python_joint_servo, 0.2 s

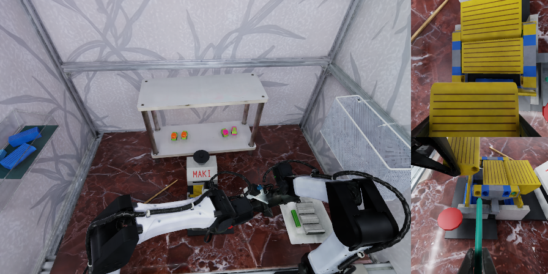R joints 4 92 40 -29 -59 -82, 238 -141 81, 0 86 -50, 100 0 1, 7. L joints -69 109 84 -68 -30 -69, 194 17 111, 45 22 -87, 1 -97 -24, 76. Camera -116 22 828, 70 -4 -72, -6 -100 0
right.servo_j([0.073, 1.609, 0.702, -0.509, -1.033, -1.430])
right.gripper.move(0.007)
left.servo_j([-1.205, 1.898, 1.460, -1.184, -0.527, -1.201])
left.gripper.move(0.076)

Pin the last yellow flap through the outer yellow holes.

right.servo_j([0.092, 1.598, 0.677, -0.457, -1.032, -1.375])
right.gripper.move(0.000)
left.servo_j([-1.208, 1.934, 1.458, -1.144, -0.521, -1.201])
left.gripper.move(0.065)
